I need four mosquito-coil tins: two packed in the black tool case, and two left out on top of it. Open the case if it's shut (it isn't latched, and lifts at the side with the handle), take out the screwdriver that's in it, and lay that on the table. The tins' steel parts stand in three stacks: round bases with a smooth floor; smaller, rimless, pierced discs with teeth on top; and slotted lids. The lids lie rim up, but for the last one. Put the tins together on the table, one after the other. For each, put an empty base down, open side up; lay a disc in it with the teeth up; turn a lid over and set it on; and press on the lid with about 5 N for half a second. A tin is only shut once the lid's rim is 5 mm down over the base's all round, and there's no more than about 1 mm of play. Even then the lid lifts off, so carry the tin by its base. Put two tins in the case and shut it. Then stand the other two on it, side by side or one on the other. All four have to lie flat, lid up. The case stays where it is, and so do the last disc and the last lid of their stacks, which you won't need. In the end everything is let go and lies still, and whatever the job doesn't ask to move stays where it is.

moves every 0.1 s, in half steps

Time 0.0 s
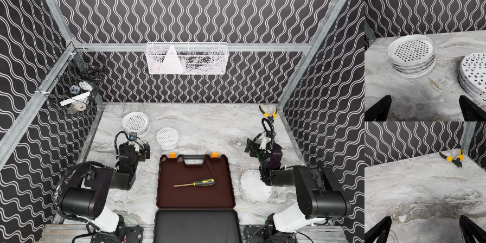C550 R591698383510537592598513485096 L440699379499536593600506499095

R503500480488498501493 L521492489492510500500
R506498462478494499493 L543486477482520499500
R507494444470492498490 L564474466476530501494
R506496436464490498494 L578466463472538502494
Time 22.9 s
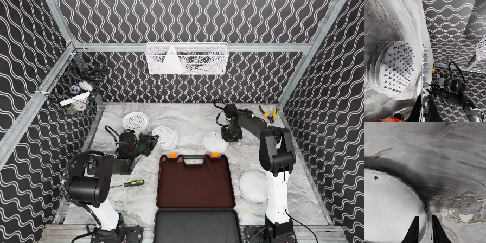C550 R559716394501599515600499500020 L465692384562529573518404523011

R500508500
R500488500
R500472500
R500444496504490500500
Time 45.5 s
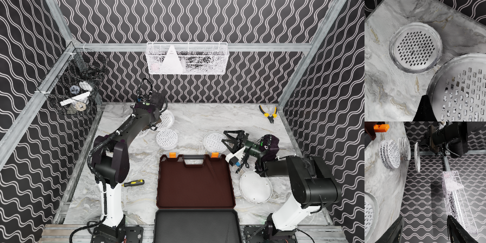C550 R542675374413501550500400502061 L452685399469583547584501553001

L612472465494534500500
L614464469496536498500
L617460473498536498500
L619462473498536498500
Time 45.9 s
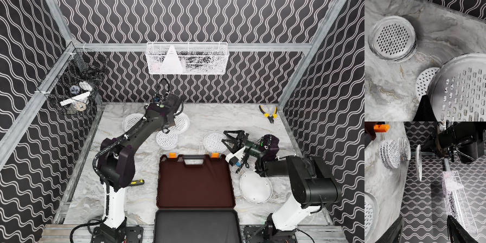C550 R542675374413501550500400502061 L471679395478583552593501537001

L619468473496536498500
L619478473494536500500
L619490473490536503500
L607506474488532505500
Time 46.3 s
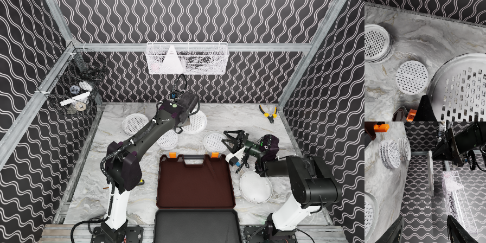C550 R542675374413501550500400502061 L488670392489581558598498522001

L595514474486530505500
L557522481486520505500
L527524488488512505500
L510528493488506505500
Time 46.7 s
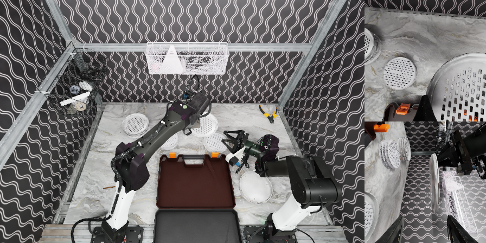C550 R542675374413501550500400502061 L500669389495582558599499510001

L504526498490504505500
L506526500492504502500
L506524500492504502500
L506522500492502502500
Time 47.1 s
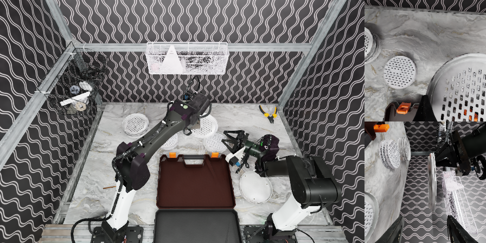C550 R542675374413501550500400502061 L500671389495583556600501509001

L504516500
L502506500
hold
L498494500
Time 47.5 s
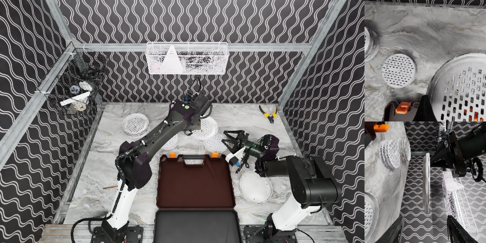C550 R542675374413501550500400502061 L501673388494584553600502508001

L498494500
L500494502
L500494500
L500494500
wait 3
R477494515
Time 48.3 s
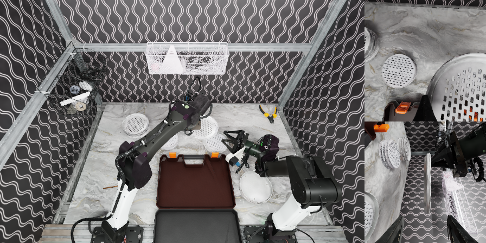C550 R542675374413501550500400502061 L501673388494584554600501508001

R454486529500500496500
R440488538500502496491
R442498541496504496491
R470514532494508496494
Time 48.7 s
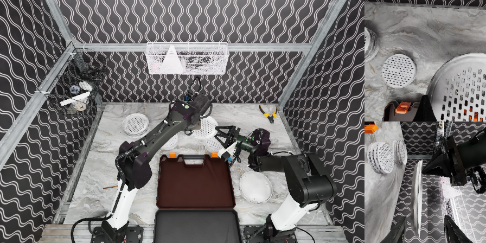C550 R532672378412501547499400500052 L501673388494584554600501508001

R491520523492508496500
R505514514496508498460
R507508510498506498460
R504506508498506498466
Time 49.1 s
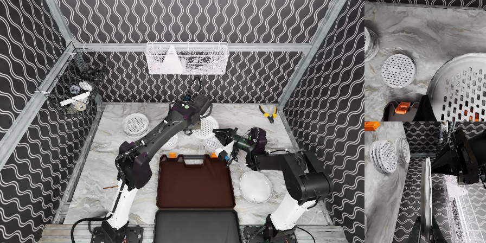C550 R531674380413503548498400503012 L501672389494584554600501509001

R504498504502504498487
R504496504502504500489
R504496504502504500489
R504498504502504500489
R504498504
R504498504
R504498504
R504498504
R504498504
R504498504
R502498504
R502498502
R502498502
L496502498
L496502498
L498502498
L498502498
L498502498
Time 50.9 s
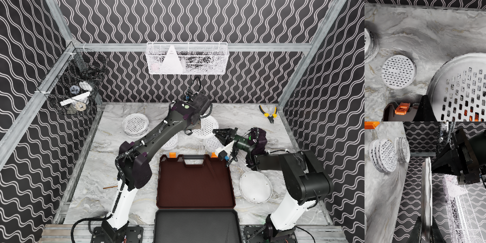C550 R531674380413503549498400503012 L501672389495584555600501508001

L498502498
L498502498
L498502498
L498502498
hold
L498502498
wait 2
L500502498500500500524
L500500498500500500524
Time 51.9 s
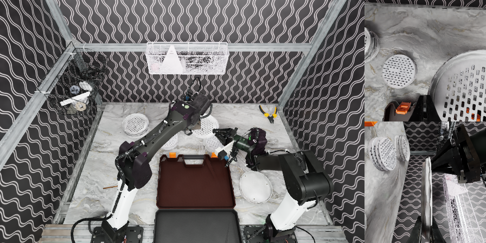C550 R532674381415503552498400502011 L500673388494584553600502508016

L500500500500500500517
R493498488500490500490 L504494506
R491498486498490500490 L505470490504500494500
R491498488498490500490 L507448476504500494500
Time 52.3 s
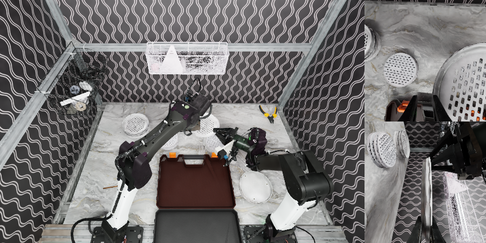C550 R532674382415503553498400502011 L500673387493585552600503509025

R493498488498490500490 L499458482507500478500
R496502492498492500490 L490470499508500463500
R496504496 L485500519505500442500
R498504498 L491520549503500424500
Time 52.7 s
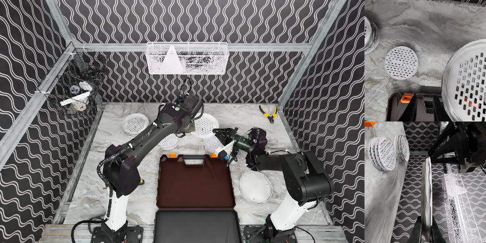C550 R531673380413503550498400502011 L494672383504586550599490510025

R512504493465500518490 L496536568493500414500
R527502488432500536490 L508538572487506409500
R531502490397502552490 L520530569475510409500
R527504490371502562490 L522534561465512414500
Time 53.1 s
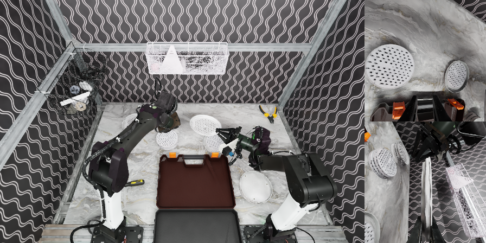C550 R535672380414503550513405529011 L486680392533585541588456520025

R514510495356502567490 L525538549458514428500
R506512502346502567490 L526540539456516440500
R505508510342506568490 L531522516470514460500
R505506514340508566490 L530506502482512473500
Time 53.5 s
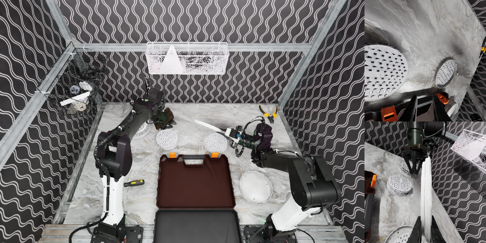C550 R536673381412510547538453580011 L485686398554581525575441529025

R507506512337512564490 L528498494493510482500
R507510510335514562490 L522496503497508486500
R513518509335516560490 L521498509499506490500
R521522509335518556490 L521500511502506492500
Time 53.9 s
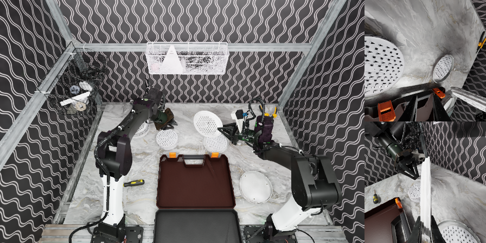C550 R538672384412517544547521586011 L486685397557579521574439529025

R531532510341518550490 L517504511502504494500
R537546512346516543490 L508510508
R537562508358512534490 L504508506
R536572504367510528490 L502502506
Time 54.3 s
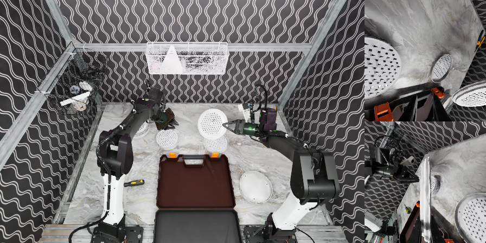C550 R545674389411527537542582539011 L488686398560578520572437529025

R536568498385506523490 L502496506
R536562496401504518490 L500496504
R538560494425496512490
R538560494442490509490
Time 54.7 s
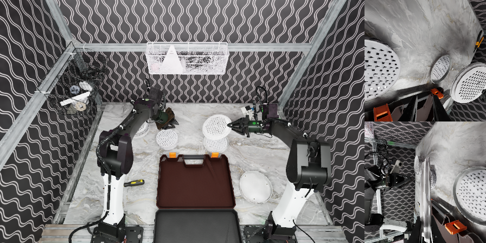C550 R552680392411535528537593501011 L488686398560577521572437528025

R536560492462484508490
R535558490476480507490
R519542481484482507490
R505526476488486509490
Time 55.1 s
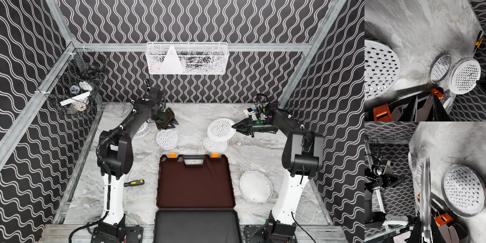C550 R559687394410538520538592493011 L488686398560577521572437528025

R492512472490490509490
R491506483494494508490
R491506490494496508490
R492506492494496508490
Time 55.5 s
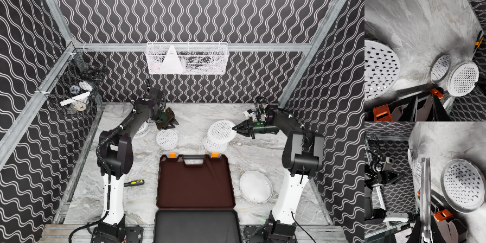C550 R559687392409538517537593493011 L488686398560577521572437528025

R494508494494496508490
R496508496496498506490
R496506498
hold
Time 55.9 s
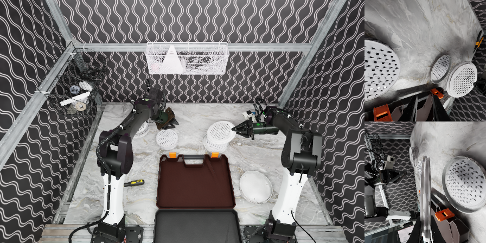C550 R558688392408535515534594492011 L488686398560577521572437528025

hold
hold
hold
hold
hold
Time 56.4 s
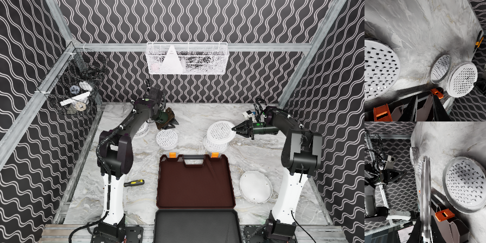C550 R558688392407535516534594492011 L488686398560577521572437528025

hold
hold
hold
hold
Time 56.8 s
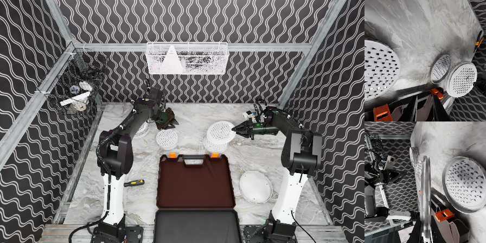C550 R558688392407535516534594492011 L488686398560577521572437528025

R488528503500500504490 L526506498
R478558507500500508490 L554514497
R471580512503500512490 L598524494500500500492
R467590522505500514490 L632536494500500498492
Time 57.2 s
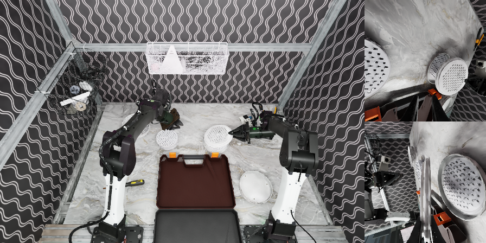C550 R554697391406532515530595490011 L497686397560577521573437525020

R479574523507500512490 L646548497498496498490
R491552523508500508490 L646556503496492498495
R503530520510500505490 L637554510496490500494
R509524514508500504490 L633548512498488500500
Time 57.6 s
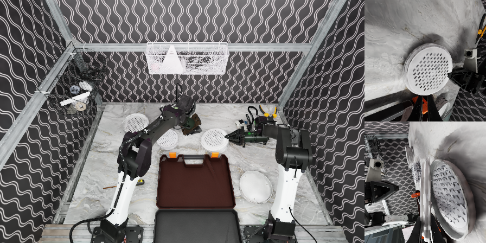C550 R552706393405528515527596491011 L519692394560578518574437523010

R518518507506500502490 L609540512498488500500
R528514502 L587538507496488500500
R532512502504502492514 L547532509496488500500
R534514504501502484500 L517528509494490500500
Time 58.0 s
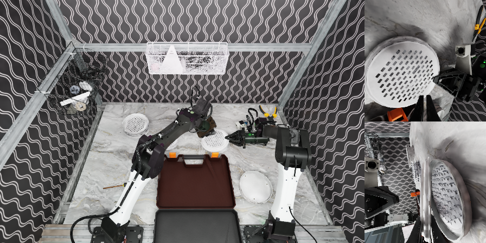C550 R553707392405526514525596492012 L537694393561576520573435522008

R530520504498502474512 L495526510494490502500
R524524505496502464500 L493524512494492502500
R524526503495502456506 L495524510494492502500
R524522503495502452506 L495524510494494502500
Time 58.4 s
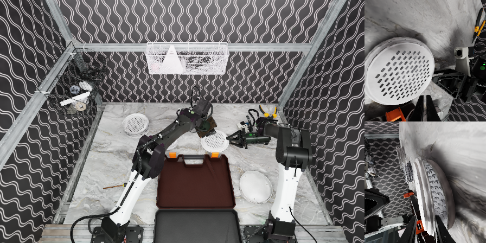C550 R556711392409538514537592488028 L538695394561577521573436524008

R534506504500500460508 L492524506494494502500
R540490504502500468505 L494520504
R550480499502500474500 L496510502
R558470495503500478500
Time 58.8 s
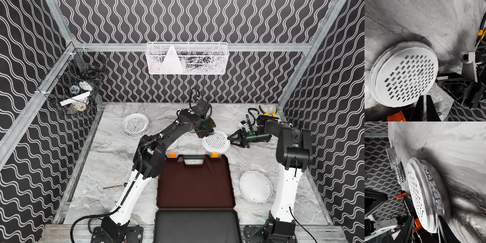C550 R558711392413548512546588487034 L537697395560577521572437528008

R568452496503500482500
R572434496505500486500
R554442495505498488500
R531458490503498490500 L500502498
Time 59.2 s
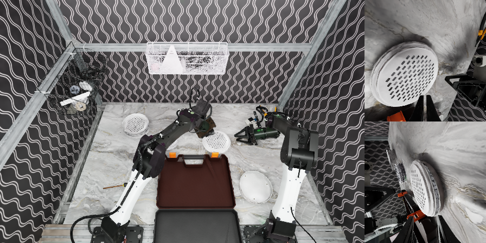C550 R567706393415550514549586487034 L537697395560577521572437528008

R517474487503496490500
R512482491503498490500
R512482495505498490500
R512480497505498490500
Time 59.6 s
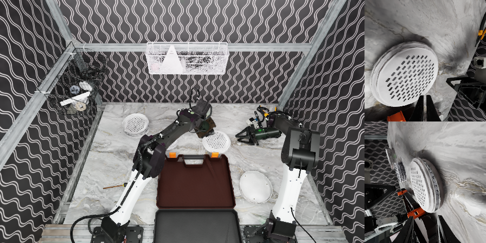C550 R568704391415551513550586487034 L537697395560577521572437528008

R510484497506498492500
R508490500504500496500
R506496504
R504500504
